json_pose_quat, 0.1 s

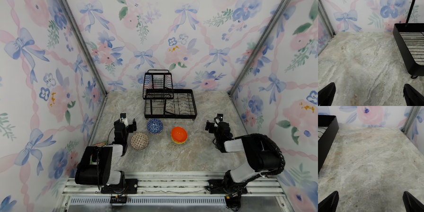R 385 -315 76, 90 -16 -40, -14 -99 8, 93. L 374 304 118, 95 5 -30, 4 -100 -5, 93. Camera -119 83 882, 63 0 -78, 0 -100 0
{"right": {"position": [0.385, -0.315, 0.076], "rotation": [0.071, 0.835, -0.039, 0.544], "gripper": 0.093}, "left": {"position": [0.374, 0.304, 0.118], "rotation": [0.032, -0.807, -0.002, -0.590], "gripper": 0.093}}

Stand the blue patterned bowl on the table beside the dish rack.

{"left": {"position": [0.372, 0.280, 0.150], "rotation": [0.012, -0.865, -0.014, -0.501], "gripper": 0.075}}
